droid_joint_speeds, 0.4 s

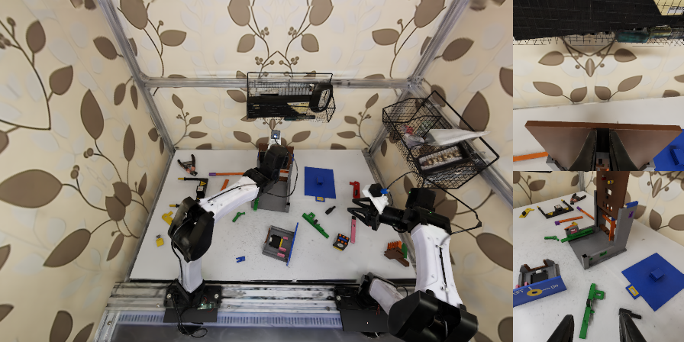R joints -26 59 52 -58 -62 -61, 245 -259 241, 57 70 -43, 78 -63 -1, 37. L joints -42 107 88 1 -32 -11, 476 3 287, 95 -15 -27, -14 -99 3, 12. Camera -127 70 889, 63 1 -78, 1 -100 -1

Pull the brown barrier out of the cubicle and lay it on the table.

[0.00, 0.00, 0.00, 0.00, 0.00, 0.00, 0.60, 0.00, 0.00, 0.02, -0.02, 0.00, 0.00, 0.90]
